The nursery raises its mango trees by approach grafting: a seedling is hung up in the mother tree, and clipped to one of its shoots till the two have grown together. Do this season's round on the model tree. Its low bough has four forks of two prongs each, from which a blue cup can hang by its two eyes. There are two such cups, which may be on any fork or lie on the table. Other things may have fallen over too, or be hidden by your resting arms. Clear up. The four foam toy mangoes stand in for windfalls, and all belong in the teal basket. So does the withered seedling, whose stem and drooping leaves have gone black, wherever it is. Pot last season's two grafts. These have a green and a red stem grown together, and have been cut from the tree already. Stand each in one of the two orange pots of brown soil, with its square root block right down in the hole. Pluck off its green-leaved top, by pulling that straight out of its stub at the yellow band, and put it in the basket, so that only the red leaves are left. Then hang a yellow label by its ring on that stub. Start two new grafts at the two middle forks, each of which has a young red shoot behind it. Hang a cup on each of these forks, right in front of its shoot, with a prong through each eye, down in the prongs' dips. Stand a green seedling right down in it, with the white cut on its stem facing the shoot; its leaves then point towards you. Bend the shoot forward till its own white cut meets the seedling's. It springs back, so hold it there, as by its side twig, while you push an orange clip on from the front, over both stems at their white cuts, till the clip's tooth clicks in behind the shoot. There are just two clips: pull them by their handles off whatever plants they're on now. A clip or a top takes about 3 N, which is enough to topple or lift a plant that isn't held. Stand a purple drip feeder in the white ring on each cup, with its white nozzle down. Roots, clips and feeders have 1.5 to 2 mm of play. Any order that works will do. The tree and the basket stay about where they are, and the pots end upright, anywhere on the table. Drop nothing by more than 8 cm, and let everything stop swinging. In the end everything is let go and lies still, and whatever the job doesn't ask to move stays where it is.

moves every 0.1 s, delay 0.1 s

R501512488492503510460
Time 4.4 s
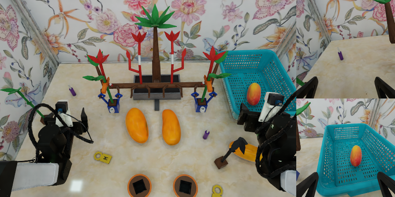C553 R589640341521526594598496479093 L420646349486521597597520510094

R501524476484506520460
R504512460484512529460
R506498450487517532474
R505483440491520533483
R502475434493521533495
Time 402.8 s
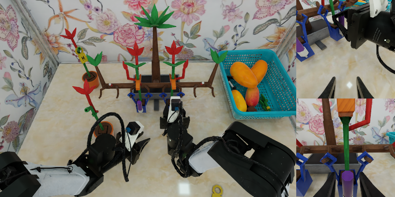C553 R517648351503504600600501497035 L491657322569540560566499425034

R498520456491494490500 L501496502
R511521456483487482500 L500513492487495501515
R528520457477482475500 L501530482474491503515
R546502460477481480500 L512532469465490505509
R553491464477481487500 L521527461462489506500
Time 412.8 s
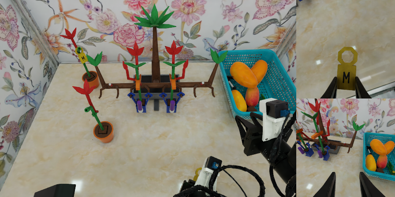C553 R561614317480528594598499521035 L524648282515582555590512458030

L441460528516507497500
L442460529517506494500
L440462529519504492500
L439462529520502491500
L440461529522498488500
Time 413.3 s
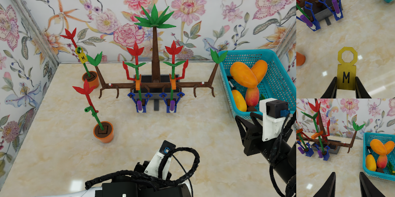C553 R561614317480528594598499521035 L499636292521571567589515456030

L441460529523495487500
L440461529524492486500
L440462529525489485500
L440466528524485486500
L441470528523483487500
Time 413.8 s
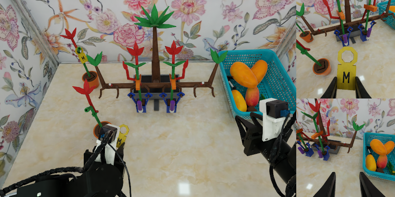C553 R561614317480528594598499521035 L468622306521544587596506474030

L452479526518484490500
L461488523514486493500
L476494517510491496500
L485497513507495497500
L496496508506500497500
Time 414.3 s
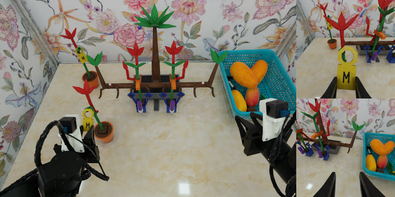C553 R561614317480528594598499521035 L451619315502530595600502498030

L503495505505503497500
L508495502504505497500
L508495501503505496500
L506494500503503497500
L504493500502502497500
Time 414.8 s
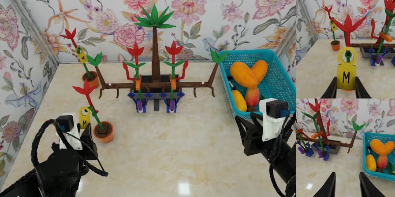C553 R561614317480528594598499521035 L449619317499528596600502500030

L504493500502502497500
L503493500502502497500
L504492500503502496500
L504491501503502496500
L504491501503502496500
L504491501503502496500
L505491501503502496500
L505491501503502496500
L505491501503502496500
L504491501503502496500
L504491501503502496500
L504491501503502496500
L505491500503502496500
L509491504505499481500
L512491508506495466500
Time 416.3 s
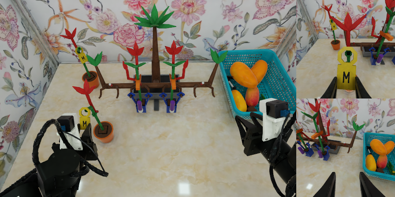C553 R561614317480528594598499521035 L449619317499529596600501501030

L514493511506493459500
L515495512506493459500
L517495511505498471500
L519494510504502483500
L509502509502506505500
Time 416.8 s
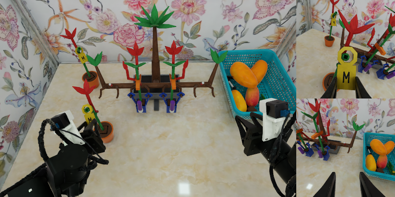C553 R561614317480528594598499521035 L452619320501527596594468508030

L500510509500509522500
L491513507499508527500
L487518506498507527500
L495511503499507518500
L501506502500506511500
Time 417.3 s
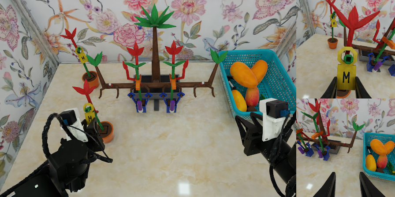C553 R561614317480528594598499521035 L449624324497529596599492506030

L506502500501506505500
L505502500501505503500
L503503500500503502500
L501502500499501501500
L502502499
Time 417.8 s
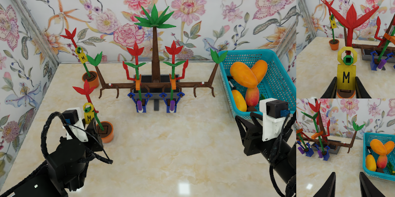C553 R561614317480528594598499521035 L449624324498528596600496504030

L501502499
hold
hold
hold
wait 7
L501500500501501500519
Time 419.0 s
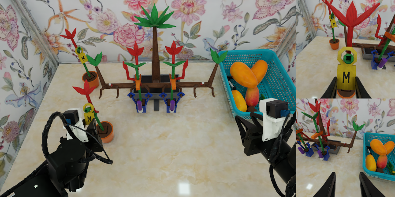C553 R561614317480528594598499521035 L449624324498529596600497504030

L501500500501501500519
L501500500500500500512
L501502500
L500503500
L499502500
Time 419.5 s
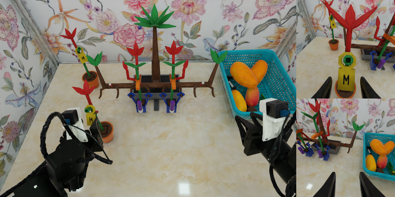C553 R561614317480528594598499521035 L449624324498528596600496503047

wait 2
L499502500
hold
L494500485499497501500
L490499470498493502500
L496493465499497501500
L501487469501499500500
L497489482
L493495492500496501500
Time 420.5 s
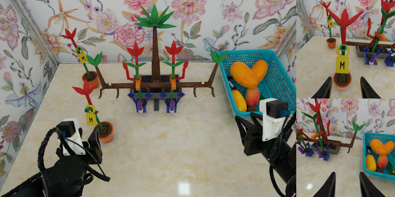C553 R561614317480528594598499521035 L453620313504527596600493497047

L489498498500494502500
L491497499501495501500
L492499500500496502500
L493502500499496503500
L493502500499496502500
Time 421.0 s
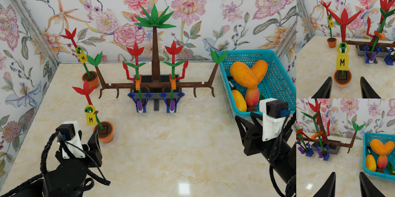C553 R561614317480528594598499521035 L452621312502528596600495500047

L494501500500497502500
L494500500500497502500
L494500501500497502500
L494500501500497502500
L495500500500497502500
L496500500500498502500
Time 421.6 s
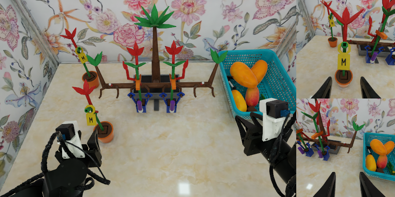C553 R561614317480528594598499521035 L451622313501529596600495501047

L496500500
L496500500500497502500
L496500500
L496500500500498502500
L495499500500497502500
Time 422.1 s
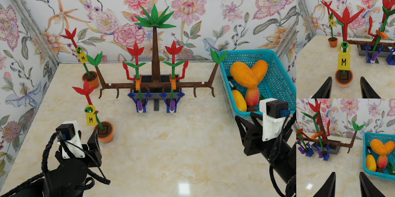C553 R561614317480528594598499521035 L451622313501529596600495501047

L496499500
L496499500
L495499500500497502500
L495499500
L496499500
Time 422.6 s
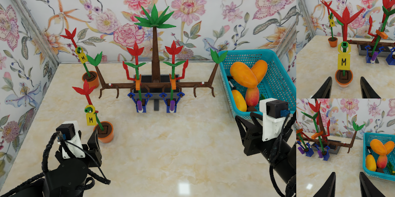C553 R561614317480528594598499521035 L451622313501529596600495501047

L496499500
L495499500
L495499500
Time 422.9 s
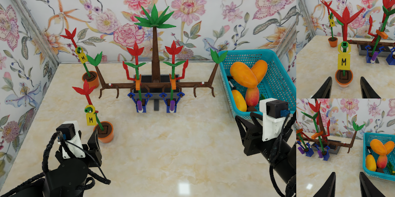C553 R561614317480528594598499521035 L451622313501529596600496501047

L495499500
L496499500
L495499500
L495499500
L495499500
done
